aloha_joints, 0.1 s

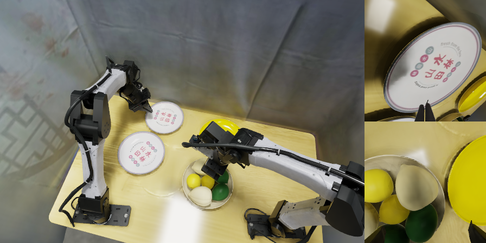R joints 55 82 63 -56 6 -8, 183 -79 121, 24 15 -96, 87 -47 14, 86. L joints -5 127 105 -66 30 -26, 429 191 69, -1 -50 -87, 35 -81 46, 0. Camera -129 24 855, 54 2 -84, 6 -100 1
[-0.082, 2.222, 1.832, -1.147, 0.526, -0.449, 0.00, 0.965, 1.426, 1.092, -0.978, 0.112, -0.144, 0.93]

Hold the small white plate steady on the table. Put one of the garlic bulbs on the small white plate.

[-0.082, 2.222, 1.835, -1.145, 0.530, -0.448, 0.00, 0.996, 1.455, 1.099, -0.958, 0.118, -0.165, 0.92]
